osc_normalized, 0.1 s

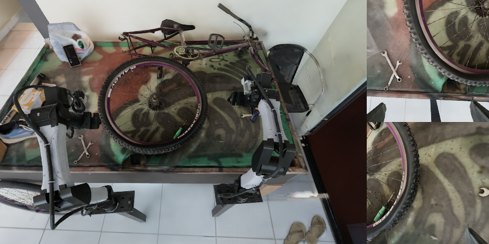R 399 -330 252, 59 27 -77, 3 -95 -31, 82. L 276 348 321, 48 -1 -88, -3 -100 -1, 92. Camera -171 -30 978, 54 -3 -84, -7 -100 -1

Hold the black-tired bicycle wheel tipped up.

[0.131, 0.019, -0.086, 0.154, -0.038, 0.005, -0.62, 0.000, 0.000, 0.000, 0.000, 0.000, 0.000, -1.00]
